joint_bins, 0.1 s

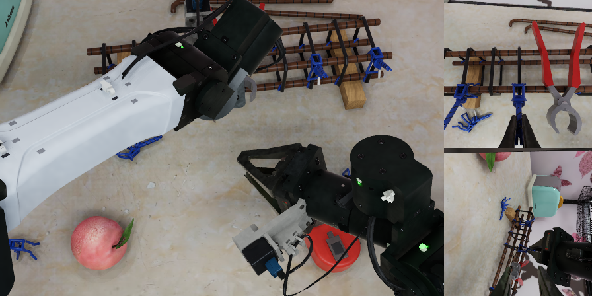R joints 36 74 27 25 -19 -98, 270 -38 151, 52 78 -35, 18 30 94, 31. L joints -43 118 98 -43 -30 -41, 418 31 133, 64 11 -76, 12 -99 -4, 7. Camera 4 -2 710, 47 0 -88, -1 -100 -1

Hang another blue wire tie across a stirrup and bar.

128 128 128 128 128 128 82 128 129 125 132 128 128 0
